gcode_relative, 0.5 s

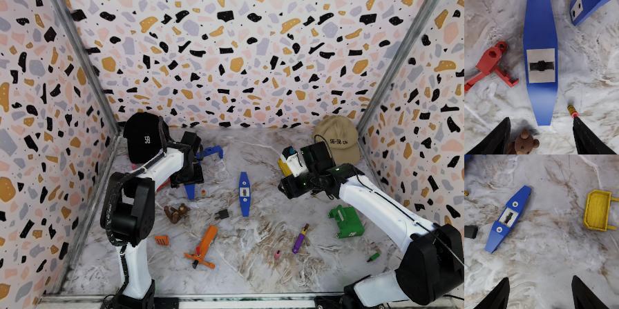R 338 -145 162, 47 31 -83, 50 -87 -4, 63. L 404 207 72, 24 3 -97, 19 -98 1, 67. Camera -139 70 867, 65 -3 -76, -2 -100 3

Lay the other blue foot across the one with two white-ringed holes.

T1 G91 G1 X-5.8 Y-16.3 Z4.7 A0.1 B-3.5 C1.2 S63.2
T2 G91 G1 X-0.1 Y0.1 Z-0.8 A0.0 B0.0 C0.0 S67.4
